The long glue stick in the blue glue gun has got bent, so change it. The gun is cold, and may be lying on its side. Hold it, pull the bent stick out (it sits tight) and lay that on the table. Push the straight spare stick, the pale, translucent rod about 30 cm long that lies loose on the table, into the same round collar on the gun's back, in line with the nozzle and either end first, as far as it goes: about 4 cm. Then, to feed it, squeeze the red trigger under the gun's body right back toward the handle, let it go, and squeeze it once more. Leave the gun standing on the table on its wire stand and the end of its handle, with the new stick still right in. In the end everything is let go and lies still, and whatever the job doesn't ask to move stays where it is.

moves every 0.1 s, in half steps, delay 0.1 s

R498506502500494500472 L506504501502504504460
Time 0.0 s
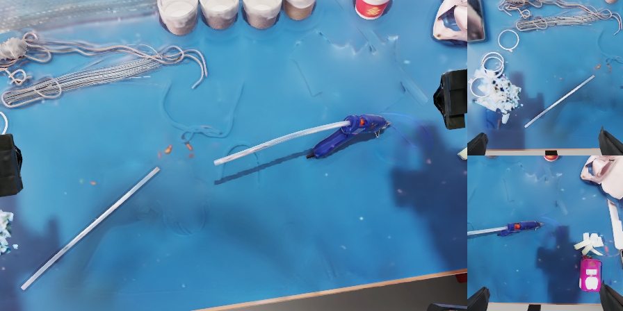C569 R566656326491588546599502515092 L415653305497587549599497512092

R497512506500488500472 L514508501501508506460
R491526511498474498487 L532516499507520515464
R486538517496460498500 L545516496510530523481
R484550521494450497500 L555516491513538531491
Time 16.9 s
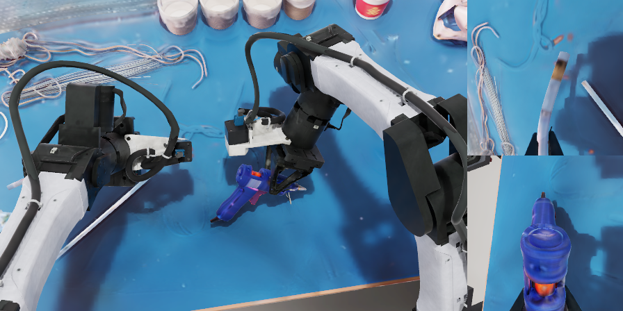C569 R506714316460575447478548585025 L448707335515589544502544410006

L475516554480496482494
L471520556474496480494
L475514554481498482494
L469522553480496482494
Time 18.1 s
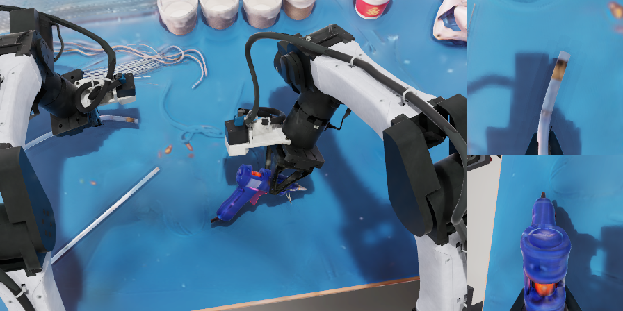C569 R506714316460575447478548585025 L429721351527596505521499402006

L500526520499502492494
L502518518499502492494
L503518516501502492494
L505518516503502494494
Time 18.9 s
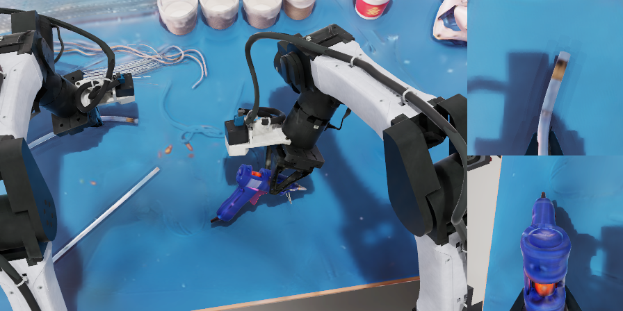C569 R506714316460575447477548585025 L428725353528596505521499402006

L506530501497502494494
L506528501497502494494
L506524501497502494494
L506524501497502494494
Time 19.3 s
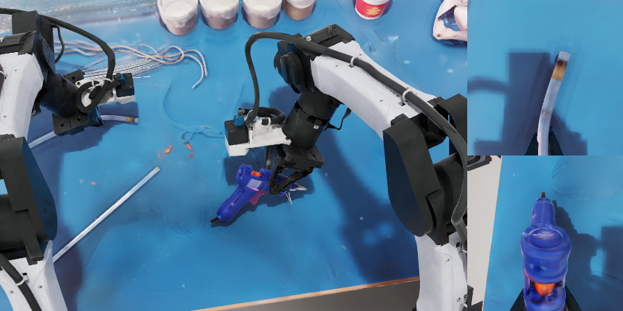C569 R506714316460575447477548585025 L428726353529596504521498402006

L506524501497502494494
L506518503499502494494
L504508504
L504508504
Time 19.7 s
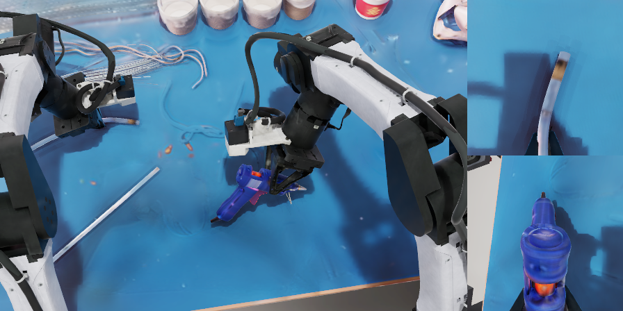C569 R506714316460575447477548585025 L429728353531595503521496402006

L504508502
L502508502
L502508502
L502508502
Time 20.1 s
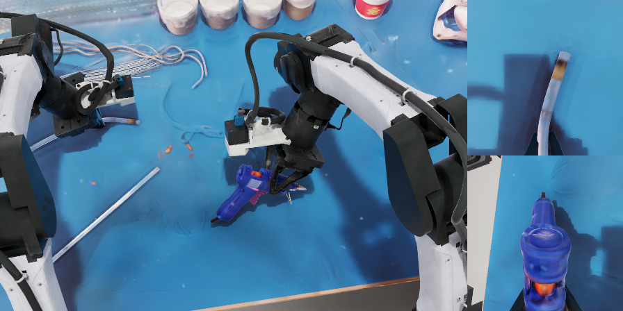C569 R506714316460575447477548585025 L429728353532595503521497402006

L500508502
L498508500
L498508498
L498508496
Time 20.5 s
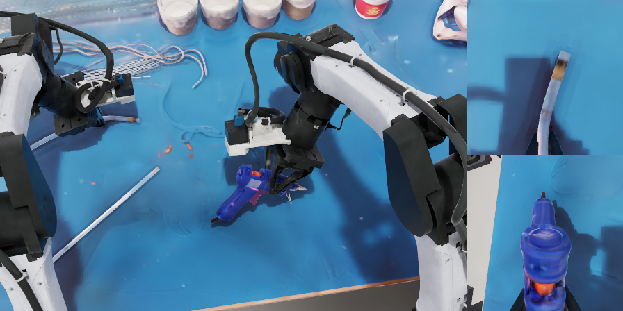C569 R506714316460575447477548585025 L429728353532594504521497402006

L498508496
L498508496498500502538
L498508496498498502538
L496508496498500504523
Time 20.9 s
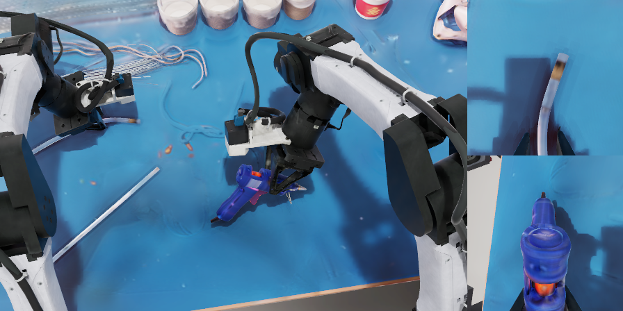C569 R506714316460575447477548585025 L429728354533594504521497402031

L497508492
L497508492
L497508492
L497498492
L497490492
L497466494
L494440495
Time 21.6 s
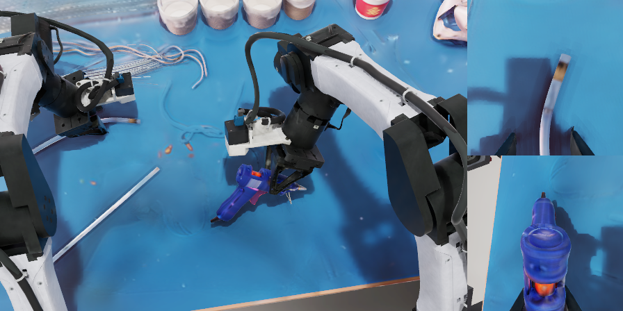C569 R506714316460575447477548585025 L429728354533594503521496402043

L499424486502494504500
L503412486508488503500
L512418459510476501500
L520420434512466499500
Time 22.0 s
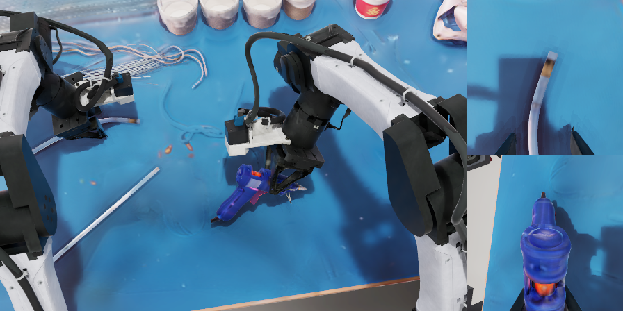C569 R506714316460575447477548585025 L429726349533594500524491403043

L522424436514466499500
L524432432510462497500
L529446426509460495500
L531452422507460495500
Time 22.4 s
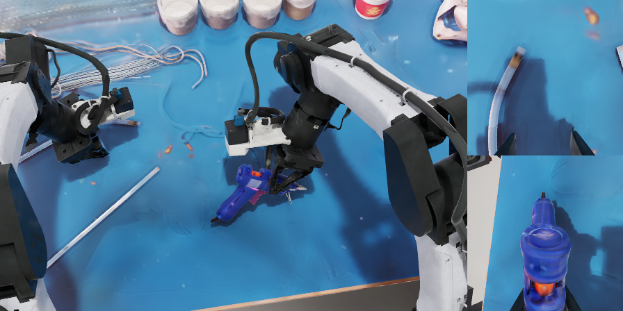C569 R506714317460575447477548585025 L432722337532594509540495409043

L530452428509462495500
L528452438510464495500
L525456444509468495500
L520458454509472495500
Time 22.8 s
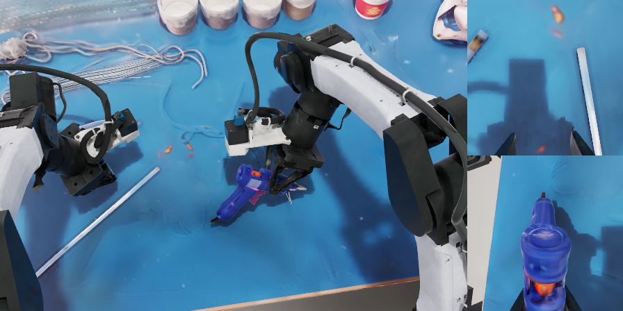C569 R506714317460575447477548585025 L435721327532594515553495415043

L517462465508478497500
L515462471508480497500
L514464475508484497500
L512464477508486499500
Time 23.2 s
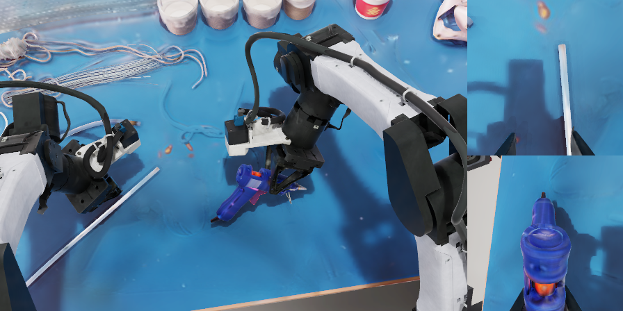C569 R506714317460575447477548585025 L437721321532593518562494422043

L510466481510488499500
L510466481510488499500
L510468481510488499500
L510466483510490501500
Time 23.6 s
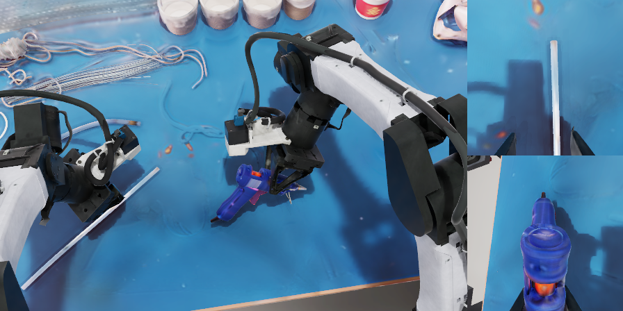C569 R506714317460575447477548585025 L438720318532593519565494425043

L507468489510492501500
L505468494510494501500
L502470496510496501500
L502470496508496503500
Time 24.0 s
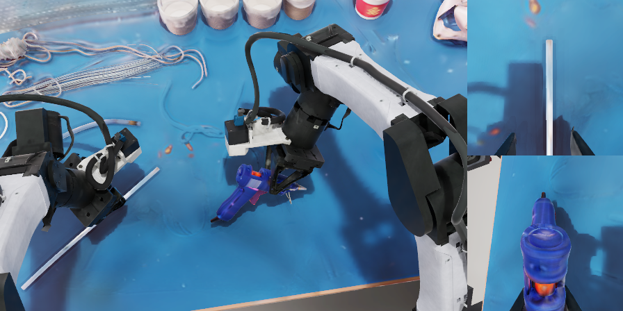C569 R506714317460575447477548585025 L439720317532593521567493426043

L502470496510496503500
L502468496510496503500
L502472496508498501500
L500480500
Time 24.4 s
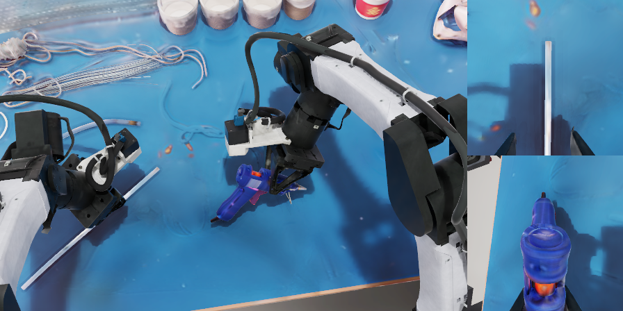C569 R506714317460575447477548585025 L439718317531592523568496427043

L500492498
L500498496
L500498498
hold
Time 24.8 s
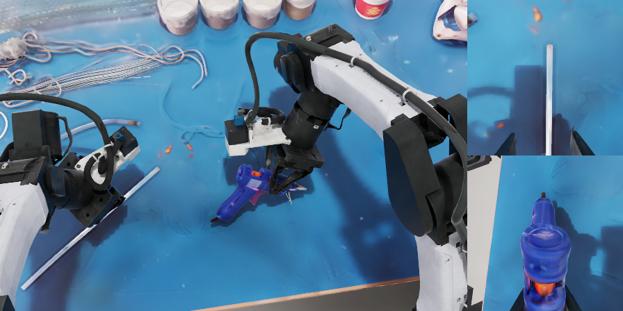C569 R506714317460575447477548585025 L439716317530592525568497427043

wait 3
L504508500
L508518501
L514532503
L513538507
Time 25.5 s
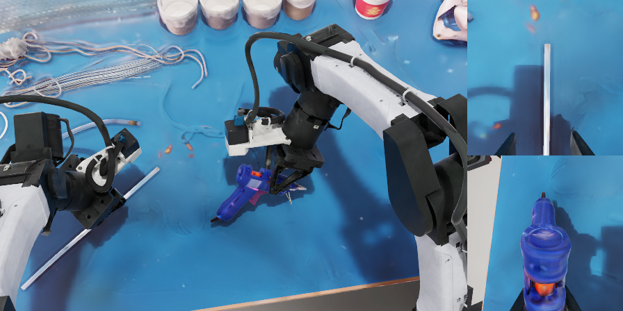C569 R506714317460575447477548585025 L440718316531592525568497427043

L514542505
L508538501
L506536501494500501500
L504532504
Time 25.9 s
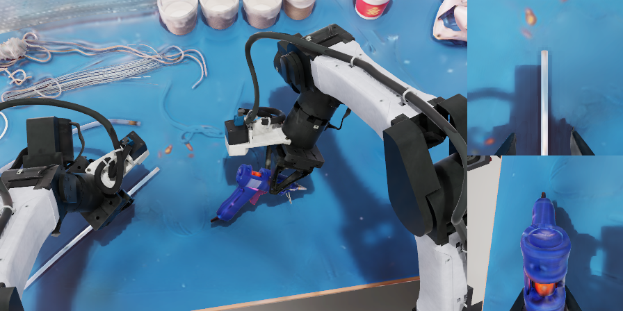C569 R506714317460575447477548585025 L442721317531591526568498427043

L504534504
L504534502
L506534503
L506532505
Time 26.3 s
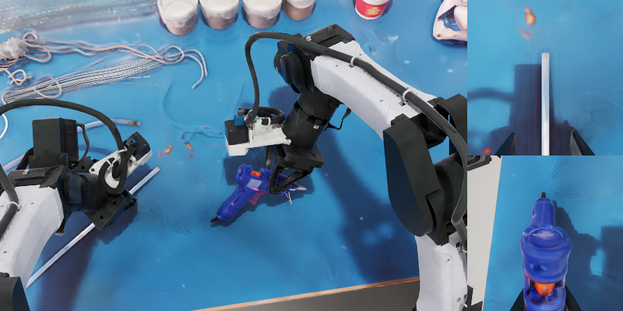C569 R506714317460575447477548585025 L443724318531591527568499426043

L504528500
L502524500
L500522500
L500520500
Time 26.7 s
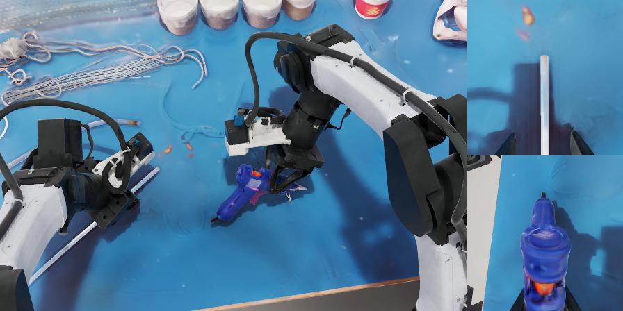C569 R506714317460575447477548585025 L443725319531592526568498426043

L500520498
L500518498
L500516498
L500508500
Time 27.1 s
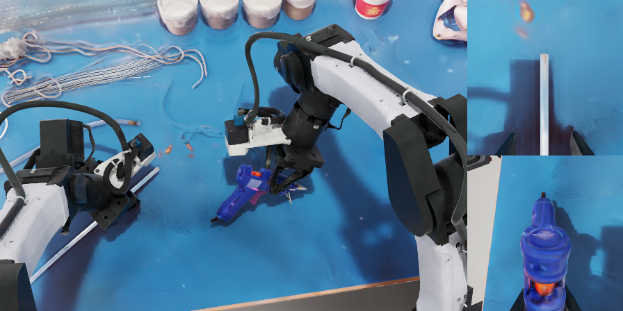C569 R506714317460575447477548585025 L443727319530592525568498426043

hold
hold
hold
L500500500500500500460
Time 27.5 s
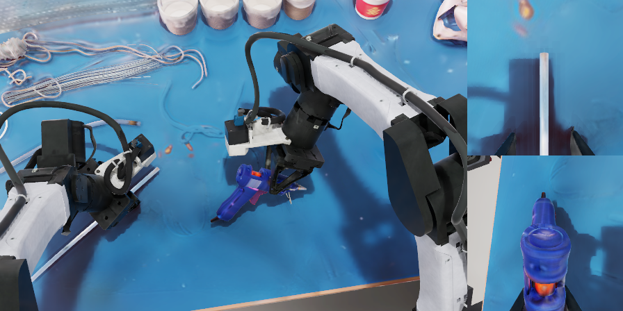C569 R506714317460575447477548585025 L443728319530592525568497427043

L500500500500500500460
L500500500500500500481
L500500500500500500495
L500500500500500500495
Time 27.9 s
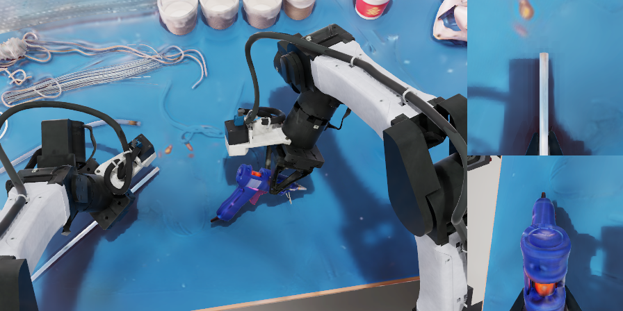C569 R506714317460575447477548585025 L443728319530592524568497427006

L500500500500500500495
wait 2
L500482500
L500466500
L504442504506506505495
L509420513513512509495
L516412527529522517495
L519412536538530523495
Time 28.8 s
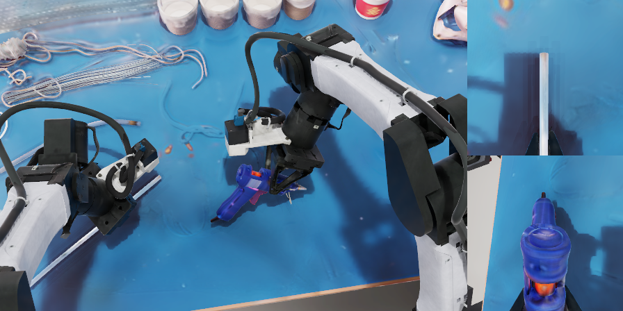C569 R506714317460575447477548585025 L445724315529594520566495425006

L519422530538536527495
L518428526537538531495
L518428526537538531495
L518428524539538534495
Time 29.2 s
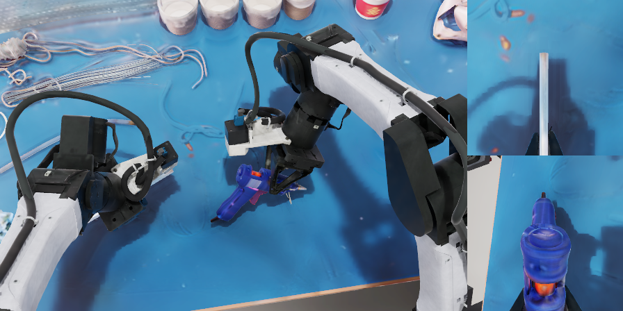C569 R506714317460575447477548585025 L450716317522593528550514415006

L518428524539538534495
L516430522537538533495
L516434520537538533495
L516434520537538533495
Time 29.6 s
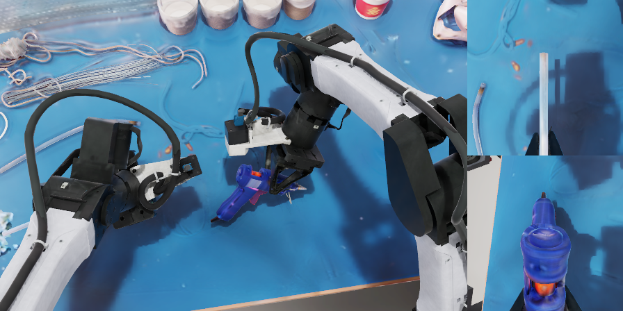C569 R506714317460575447477548585025 L454709318515591539529533410006

L519434516537538533495
L517436512535538533495
L517438510533538535495
L515440507533538535495
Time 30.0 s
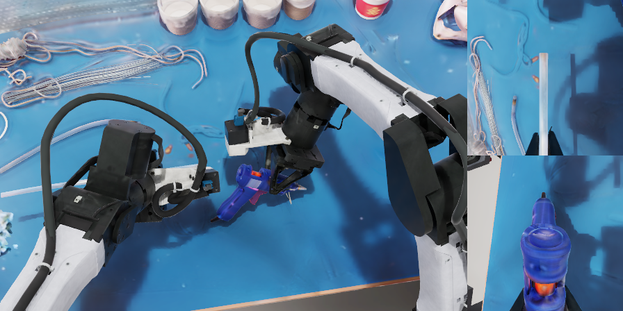C569 R506714317460575447477548585025 L460702320512586550504550414006

L517440510533538535495
L515438509535536535495
L518440506533536535495
L516442503533536535495
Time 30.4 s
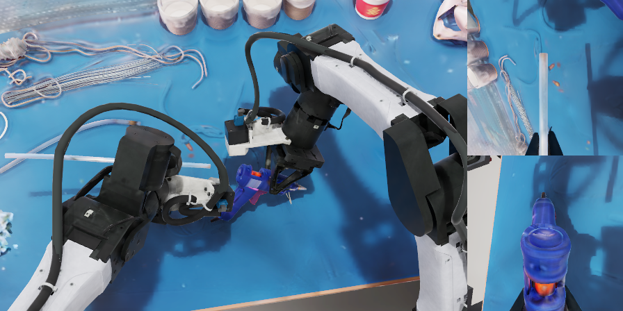C569 R506714317460575447477548585025 L465695321510579560479561424006

L518450504529534533495
L520458502527530531495
L510470499520520522495
L508482497513512515495
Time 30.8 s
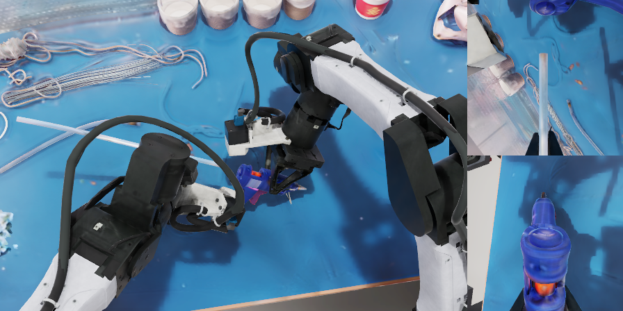C569 R506714317460575447477548585025 L470690322512572569456566439006

L508488499509506509495
L512490499509504507495
L510496499508502505495
L508500499506500505495
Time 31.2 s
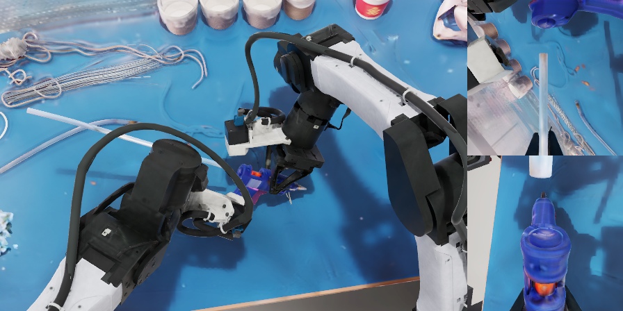C569 R506714317460575447477548585025 L473689321512569571452567443006

L506504501
L506506501
L506506501
hold
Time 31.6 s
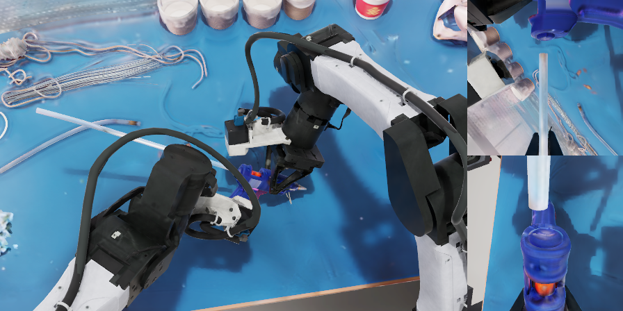C569 R506714317460575447477548585025 L475690321512569572450567444006

hold
L494496501
L496496502
L496496502
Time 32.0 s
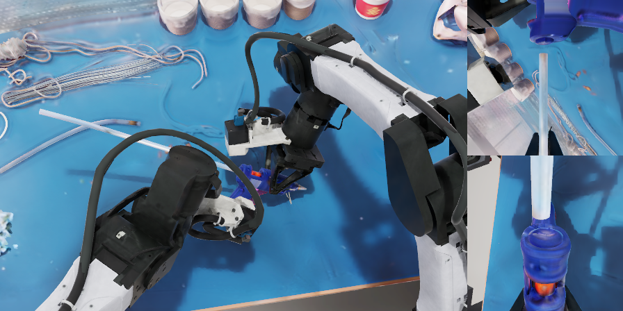C569 R506714317460575447477548585025 L475691321511569572450566444006

L498496500
hold
hold
hold
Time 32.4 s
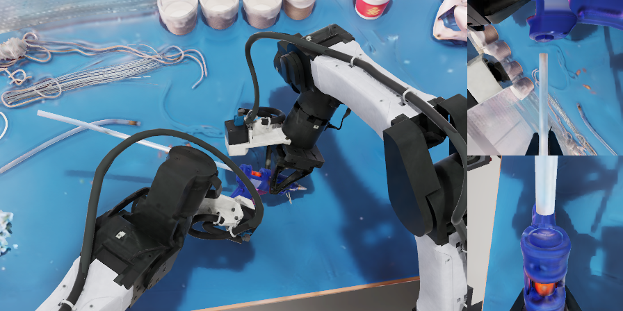C569 R506714317460575447477548585025 L475691321511569572451567444006

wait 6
L502498500
L504500498
L508504499
L508506499
L506506499
L502508500
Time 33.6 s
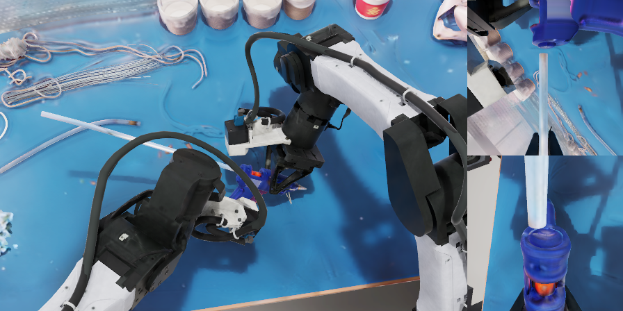C569 R506714317460575447477548585025 L477691320512568573451567445006

L500508500
L500508502
L500508502
L500506502
L500508502
L500508502
L500508500
L500506500
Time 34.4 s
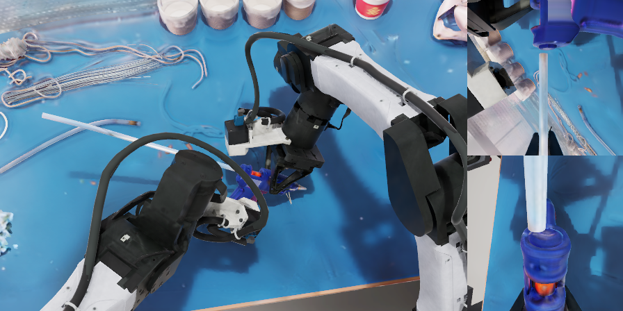C569 R506714317460575447477548585025 L477691321511568573451568445006

L500504500
hold
hold
hold
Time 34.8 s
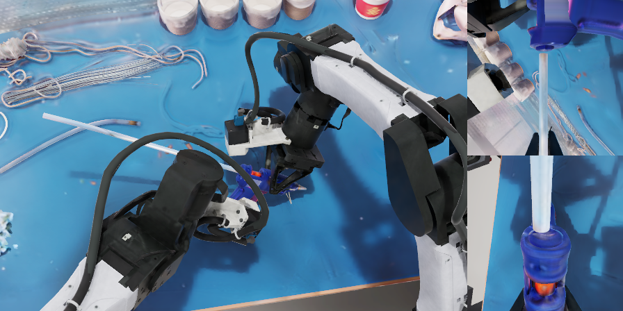C569 R506714317460575447477548585025 L477691321511568572451567444006

hold
L502502500
hold
L504504500
L504506500
L506506501
L508508499
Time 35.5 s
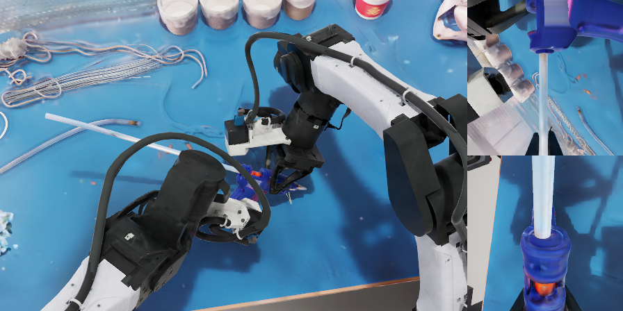C569 R506714317460575447477548585025 L477692321511568572451567444006

L508506499
L508506499
L504504500
L502504500
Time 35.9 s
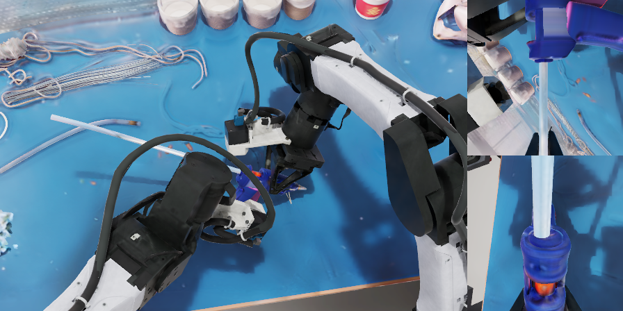C569 R506714317460575447477548585025 L479693320511568572451567444006

hold
hold
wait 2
L504504500
L506504501
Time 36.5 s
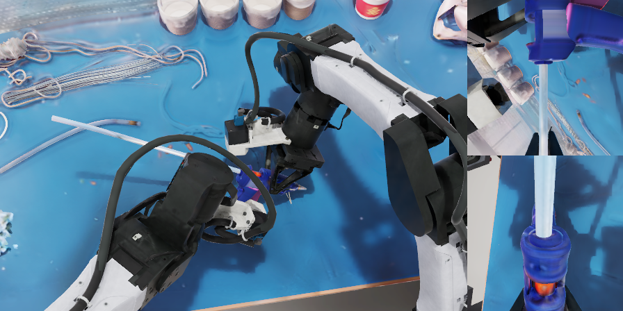C569 R506714317460575447477548585025 L479693320511568572451567444006

L514510499
L518512498
L522516498
L522516498
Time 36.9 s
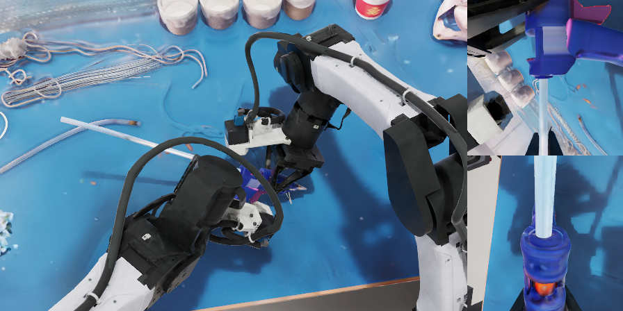C569 R506714317460575447477548585025 L482695320511568572450567445006

L514510499
L512508501
L512504501
L514506501
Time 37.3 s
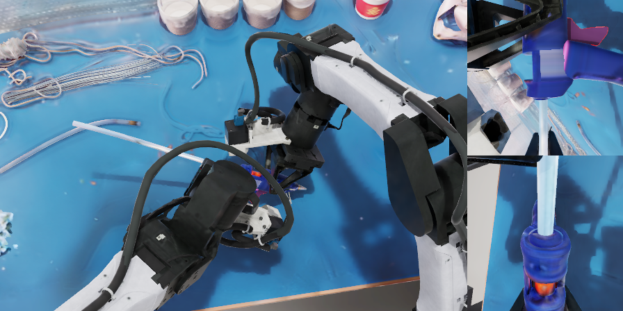C569 R506714317460575447477548585025 L485697320511569572450567444006

L510502501
L510504503
L512504503
L514504501
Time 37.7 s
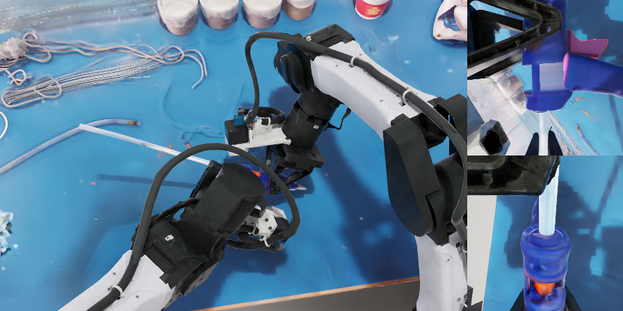C569 R506714317460575447477548585025 L487699320511568572451567444006

L512502501
L510502501
R496498500 L510500501
R494498499 L510500499
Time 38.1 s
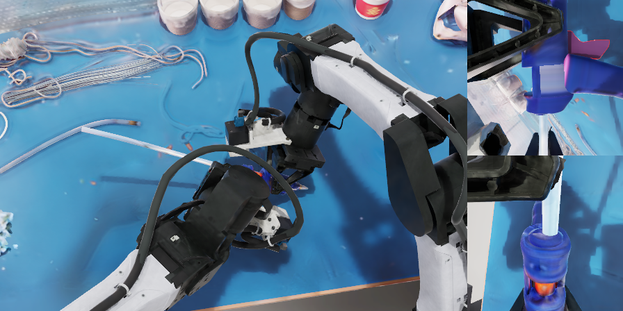C569 R506714317461576447478548585025 L487699320509568573451567444006

R496498500 L510500499
R496498500 L510500501
R496498500 L508500501
R496498500 L508498501
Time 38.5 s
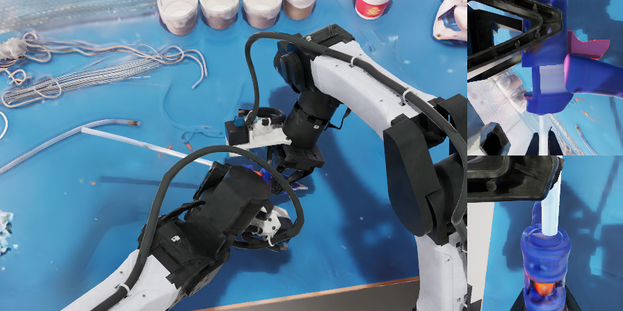C569 R506714317461576447478548585025 L487699320509567573451567444006

R496498498 L508498501
R494498497 L508498501
R494498497 L506498501
R494498497 L506498499
R494498497 L506498499
R494498497 L504498498
R494498497 L504498498
R494498497 L504498498
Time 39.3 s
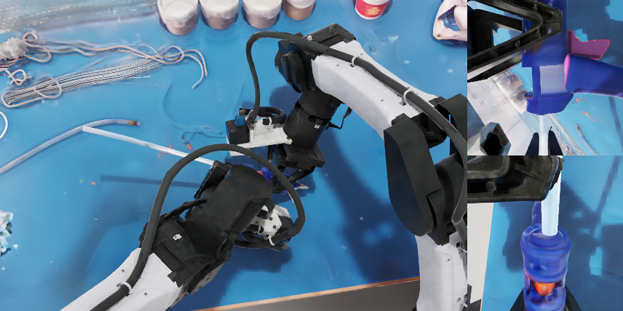C569 R506714317461576447478548585025 L487699320509568573451567444006

R494498497 L504498498
R494498497 L504498498
R496498498 L504498498
R496498498 L504498498
R496498498 L504498498498502500517
R496498498 L504498498498502500517
L504498500500502498511
R512508503503496494490 L491494507
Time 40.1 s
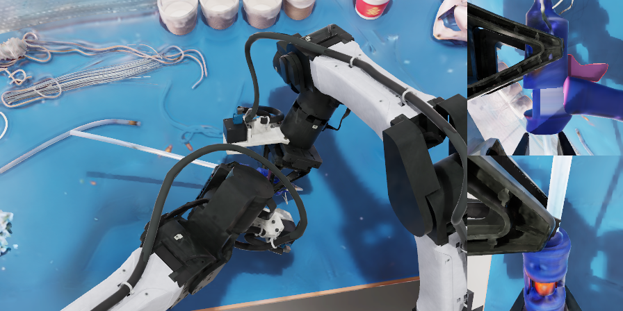C569 R504713316457573446477548584025 L489700319511569571450566444021

R512508503503496494490 L491496505
R512508503503498494490 L491496505
R512508503503498494490 L492490495
R510508503503498494490 L493484485
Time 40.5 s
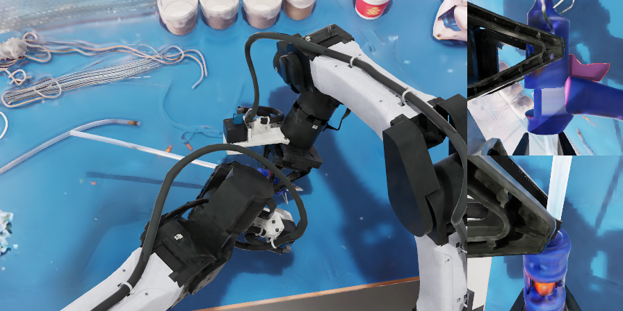C569 R504713316457573446477549584025 L489700319512569571450566444022

R510508503503498494490 L495472463504494498500
R510506503503498494490 L497458447505492494500
R508504503 L496462455510482481500
R506504503 L488478473515472471500
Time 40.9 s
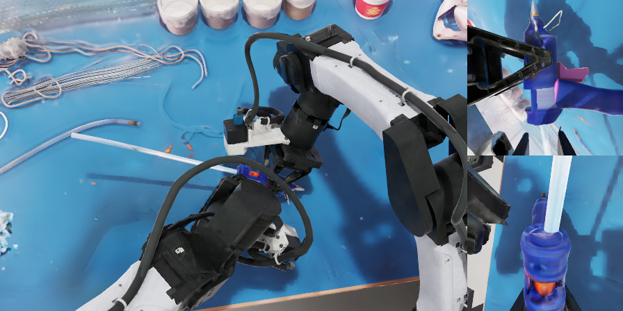C569 R505714316459574446477548584025 L492696312516569570450567445022

R504504502 L481506484515464463540
R504502502 L473528484511462463540
L471534485509460463529
L471532487512460461511
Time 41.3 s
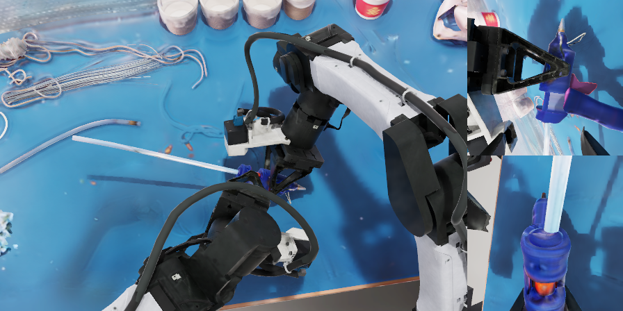C569 R505714317460575447477548585025 L494697309522560577474580446067

L471530489512460459505
L469534487510458459500
L467538487510458461500
L467544487508458461500
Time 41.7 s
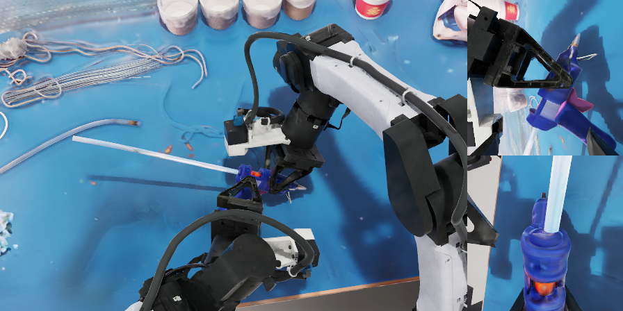C569 R505714317460575447477548585025 L496699308525549583500586449071

L465548489507458463500
L465546489507458463500
L463544489507458463500
L461544488507458463500
